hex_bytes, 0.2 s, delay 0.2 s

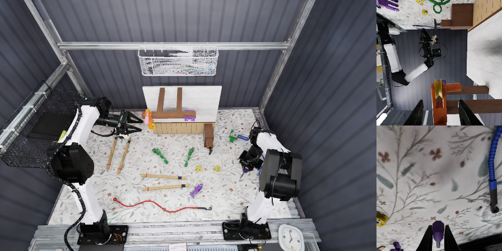R 289 829 397, -9 99 -14, 78 -2 -62, 13. L -216 602 501, 95 31 2, -1 -3 100, 40. Camera 891, 0 77 64, 100 0 0

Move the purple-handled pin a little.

7E28218038447F094DFFF8008008008008008008D7
